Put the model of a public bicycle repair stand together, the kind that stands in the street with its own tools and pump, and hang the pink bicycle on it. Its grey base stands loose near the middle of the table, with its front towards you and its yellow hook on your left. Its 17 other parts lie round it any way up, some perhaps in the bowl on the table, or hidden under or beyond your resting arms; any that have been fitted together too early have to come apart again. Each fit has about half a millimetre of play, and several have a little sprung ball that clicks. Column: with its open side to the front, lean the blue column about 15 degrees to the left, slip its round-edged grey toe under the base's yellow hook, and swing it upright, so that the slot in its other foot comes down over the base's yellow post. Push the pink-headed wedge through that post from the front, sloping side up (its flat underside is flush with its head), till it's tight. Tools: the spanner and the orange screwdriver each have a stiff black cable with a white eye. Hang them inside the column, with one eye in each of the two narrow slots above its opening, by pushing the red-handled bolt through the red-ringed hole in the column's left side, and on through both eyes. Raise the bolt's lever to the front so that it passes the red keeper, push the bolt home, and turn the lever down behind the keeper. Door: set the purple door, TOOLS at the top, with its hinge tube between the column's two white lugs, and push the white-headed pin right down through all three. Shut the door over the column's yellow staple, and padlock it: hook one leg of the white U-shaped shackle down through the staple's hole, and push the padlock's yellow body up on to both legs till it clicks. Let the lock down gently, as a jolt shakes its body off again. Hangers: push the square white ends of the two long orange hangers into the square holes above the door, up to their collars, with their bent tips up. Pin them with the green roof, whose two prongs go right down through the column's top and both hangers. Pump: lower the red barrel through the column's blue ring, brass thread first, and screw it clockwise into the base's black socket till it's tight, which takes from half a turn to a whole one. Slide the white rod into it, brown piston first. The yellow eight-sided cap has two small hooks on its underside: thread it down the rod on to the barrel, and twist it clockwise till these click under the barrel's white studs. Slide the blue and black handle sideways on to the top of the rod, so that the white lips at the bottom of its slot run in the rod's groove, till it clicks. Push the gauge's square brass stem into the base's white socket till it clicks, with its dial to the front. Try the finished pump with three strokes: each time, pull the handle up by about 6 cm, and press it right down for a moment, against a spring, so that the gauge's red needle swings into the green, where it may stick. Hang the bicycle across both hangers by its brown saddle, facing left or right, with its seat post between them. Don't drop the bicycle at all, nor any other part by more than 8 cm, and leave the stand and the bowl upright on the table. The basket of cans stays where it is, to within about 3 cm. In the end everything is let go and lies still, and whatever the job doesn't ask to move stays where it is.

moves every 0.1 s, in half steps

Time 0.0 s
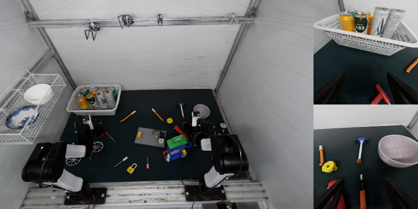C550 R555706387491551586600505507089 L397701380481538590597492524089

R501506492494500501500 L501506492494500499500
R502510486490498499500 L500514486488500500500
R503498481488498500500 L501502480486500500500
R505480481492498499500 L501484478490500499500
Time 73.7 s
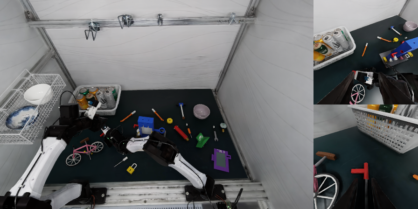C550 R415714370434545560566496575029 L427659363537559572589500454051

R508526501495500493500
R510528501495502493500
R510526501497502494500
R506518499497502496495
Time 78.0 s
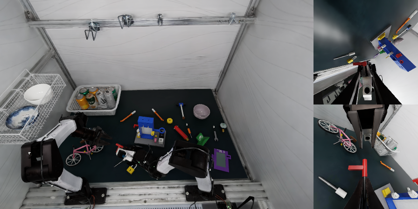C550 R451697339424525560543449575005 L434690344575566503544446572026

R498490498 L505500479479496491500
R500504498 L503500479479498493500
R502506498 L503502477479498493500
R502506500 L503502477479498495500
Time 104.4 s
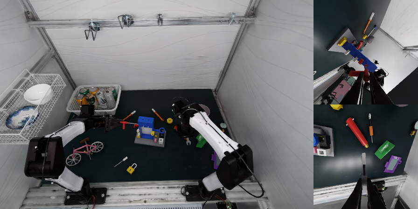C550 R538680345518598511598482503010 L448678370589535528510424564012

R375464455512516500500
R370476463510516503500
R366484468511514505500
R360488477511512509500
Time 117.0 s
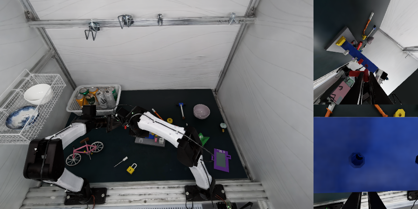C550 R479684352508596526599496485010 L451678370588536529510424564012

L492504499
L488502502
L489504506
L489504506
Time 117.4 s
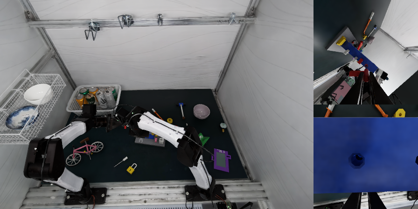C550 R479684351507596526599496485010 L451678370588537528512424564012

L489504506
L490504503
L490504503
L490504503
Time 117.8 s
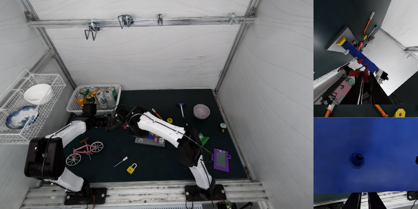C550 R479684351507596526599496485010 L451678370589537527512424564012

L490504503
L490504503
L494504503
hold
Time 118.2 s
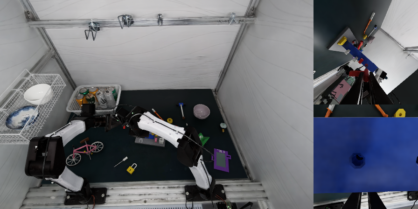C550 R479684351507596526599497485010 L449678370589536527511425565012

hold
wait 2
R500498500496500503500
R500496500493500505500
R500496500493500505500
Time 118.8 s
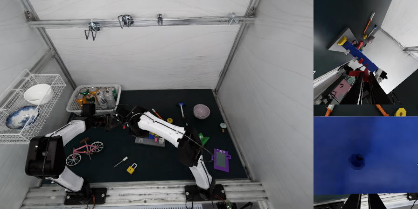C550 R479684351507597525599497485010 L449678370589536527511425565012

R500496498495500505500
R500494500 L503500504502498500500
R500494500 L505498505
R500494500 L511498505
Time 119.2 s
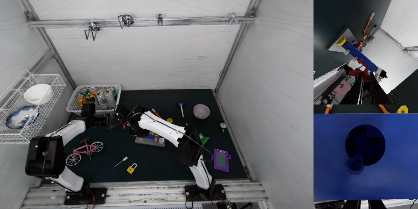C550 R479684351506597523599498485010 L449678370589536527511425565012

R500494498 L517498504
R500494498 L520498501
R498494498 L522500501
R497494496 L520500499
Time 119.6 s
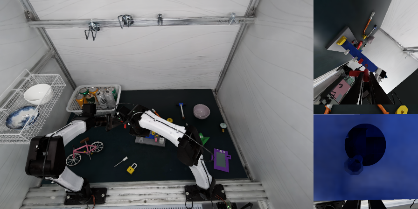C550 R479684352506597523599498484010 L450678371589536527510425566012

R497494496 L524500495504500499500
R495496495 L527500492
R495498495 L525498491
R495500497 L523498489
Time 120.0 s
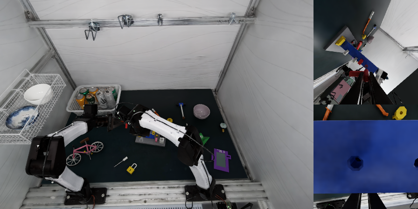C550 R479684352505597523599498484010 L452678371589535528510424565012

R496502499 L520498487500502500500
R498502498 L518498487
R500500500 L500500500500500500500
hold
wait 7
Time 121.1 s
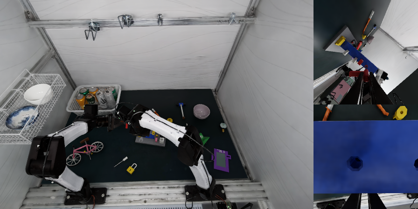C550 R479684352505597523599498484010 L452679371589535528510424565012

R500500500500500500516
R500500500500500500516
R502500500500500498511
R507502495
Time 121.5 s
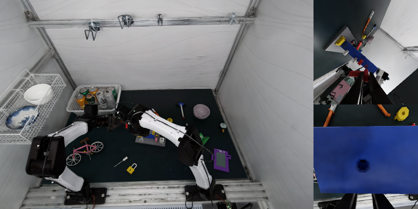C550 R478683353504597524599500484025 L452679371589535528510424565012

R507502495
R508502497
R516494486497502492500 L504498501
R523488479494502489500 L506498503500498502500
R513470480497502492500 L512498500
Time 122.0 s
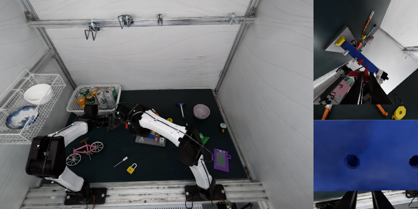C550 R480683351506597522599497484025 L452679371589535528510424565012

R500452484500500498500 L520496499
R490454489502500502500 L522498497
R491470491502502500500 L524498495501500504500
R499496492 L517498494
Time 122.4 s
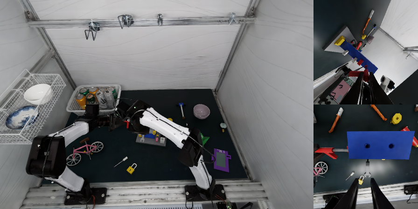C550 R478673350502597525599502485025 L454678371589536527510425565012

R501510494497502494500 L513498492
R499520496495502493500 L505496495
R498520498497502494500 L503498495
R498520498497502494500 L501498496
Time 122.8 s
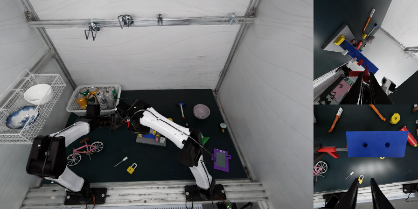C550 R479673350503597525599501485025 L455679371589536527510425565012

R496520499497502494500 L501496496
R498520498497502494500 L501498496
R496518501 L499498496
R498510500
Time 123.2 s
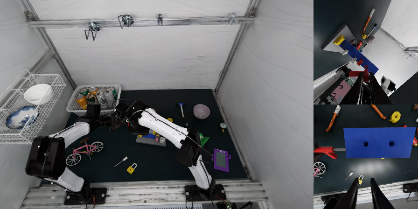C550 R478675350505597524599499484025 L456678371589537528511425565012

hold
hold
hold
hold
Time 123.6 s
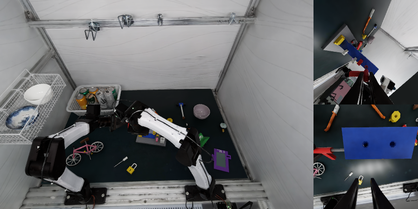C550 R479675350506597524599498484025 L455678370589537528511424565012

hold
hold
hold
hold
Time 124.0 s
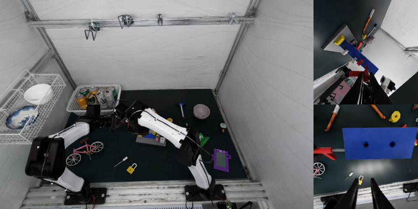C550 R478675350506597524599498484025 L455678370589537528511425565012

hold
hold
hold
hold
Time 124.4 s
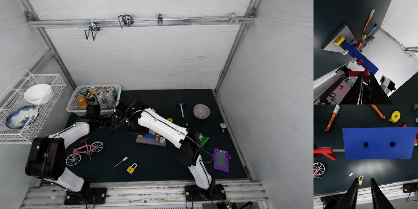C550 R478675350506597524599498484025 L455678370589537528511425565012

hold
hold
hold
hold
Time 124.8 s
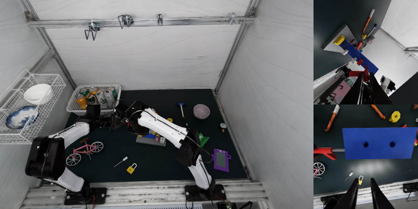C550 R478675350505597524599498484025 L455678370589537528511425565012

hold
hold
hold
hold
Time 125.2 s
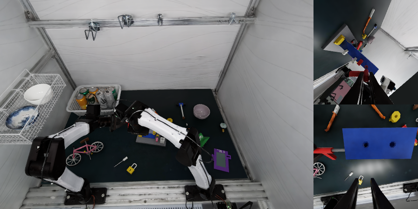C550 R478675350505597524599498484025 L455678370589537528511425565012

hold
hold
hold
hold
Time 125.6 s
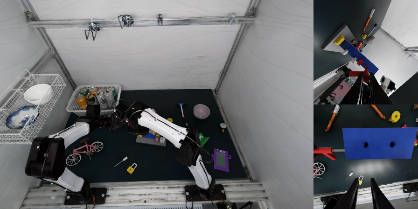C550 R478675350505597524599498484025 L455678370589537528511425565012

hold
hold
hold
hold
hold
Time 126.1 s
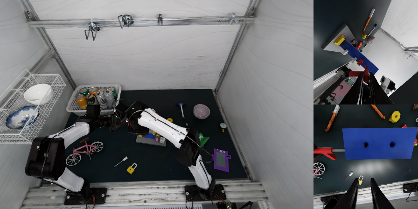C550 R478675350505597524599498484025 L455678370589537528511425565012

hold
hold
hold
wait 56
R506500497498494500511
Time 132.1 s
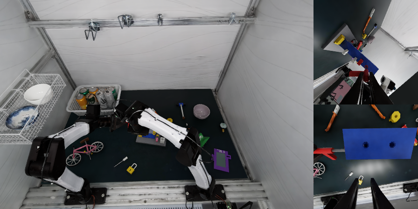C550 R478675350505597524599498484025 L455678370589537528511425565012

R511500492494486501511
R541500486492478499506
R566504483487474496500
R600512492485470496500
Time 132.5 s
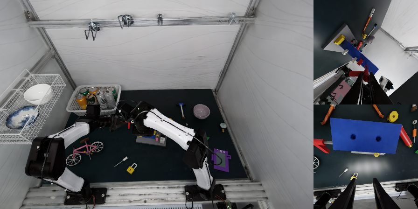C550 R486673346505598521600497494036 L455678370589537528511425565012

R620516508486470498500
R633532524486470500500
R630540537488470504500
R622554554489470506500
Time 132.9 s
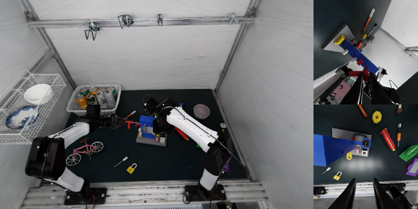C550 R511675350504599515600495502036 L455678370589537528511425565012

R616564565491468505500
R609574574491470505500
R606582578491470507500
R600586581489472508500
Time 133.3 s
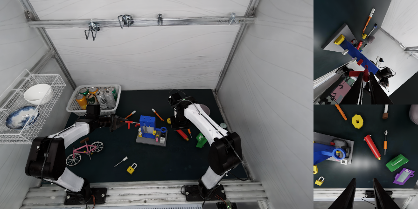C550 R533684361503599511600496509036 L455678370589537528511425565012

R595596586487474508500
R584608583485476508500
R575608576485480508500
R555592565491484509500
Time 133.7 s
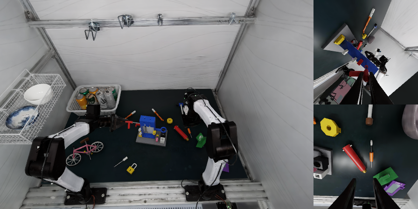C550 R549698372502600504599498514036 L455678370589537528511425565012

R538576559495488509500
R518560542497490508500
R508552527495492509500
R502546512493496507500
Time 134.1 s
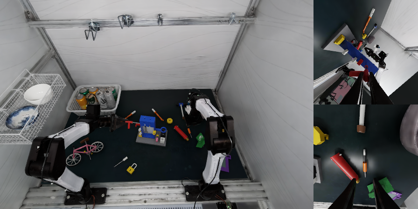C550 R554704378501600503598499518036 L456678370589537528511425565012

R499540504493498507500
R498534502493500507500
R498530500493500507500
R500530498493500507500
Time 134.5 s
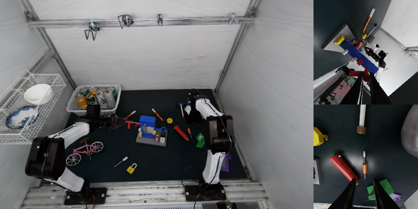C550 R554705378501600503598499519036 L456678370589537528511425565012

R500530498493500507500
R500530498493500507500
R499528496493500505500
R497520496494500503500
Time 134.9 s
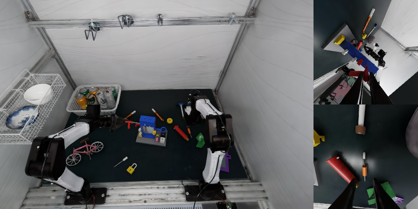C550 R554708379498600501598501519036 L456678370589537528511425565012

R497510494
R499504496
R499502496
R501502496
R501502496
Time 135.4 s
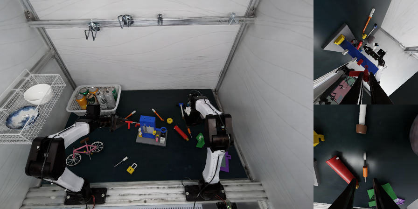C550 R553709378498600500598502519036 L456678370589537528511425565012

hold
hold
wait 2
R501510510504500499500
R501522520508502499500
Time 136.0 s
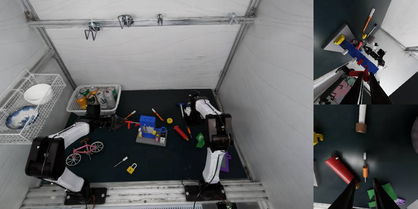C550 R553709379498600501598502519036 L456678370589537528511425565012

R500538514506500499500
R499550506502500498500
R498548500
R498538500498500498500
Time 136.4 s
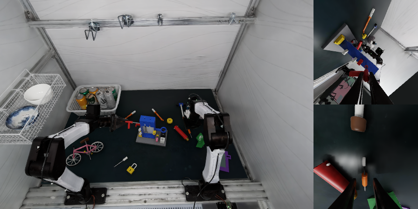C550 R553716378498600500598502519036 L456678370589537528511425565012

R499522504
R499512506
R497506505
R498506502
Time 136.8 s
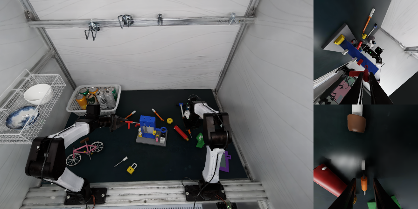C550 R553718379498600500598502519036 L456678370589537528511425565012

R498506500
R498506500
R498504500
hold
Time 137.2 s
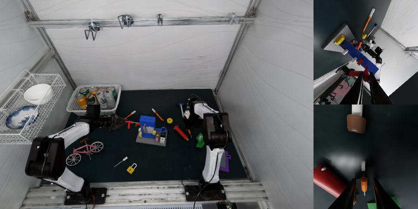C550 R553718379498600500598502519036 L456678370589537528511425565012

R502502500500502498495
R500500500500502498495
R500500500500502500491
R500500500500500500491
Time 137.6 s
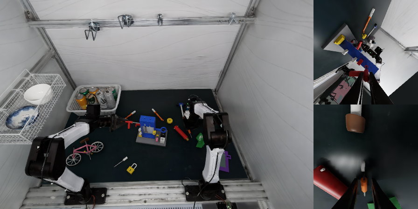C550 R553719379498600500598502518027 L456678370589537528511425565012

R500500500500500500491
R500500500500500500491
R500500500500500500491
R500500500500500500491
